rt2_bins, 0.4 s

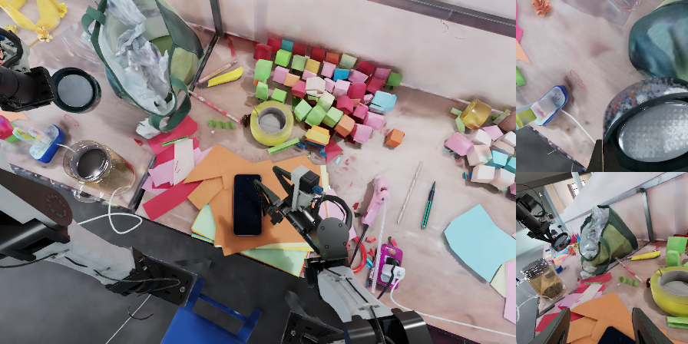R 300 31 173, 51 86 -1, 81 -48 -35, 59. L 307 563 199, 30 24 -92, 61 -79 -1, 3. Camera 144 1 768, 26 9 -96, 34 -94 0

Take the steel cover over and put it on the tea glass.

0 128 128 128 128 128 128 89 131 65 158 148 91 68 255
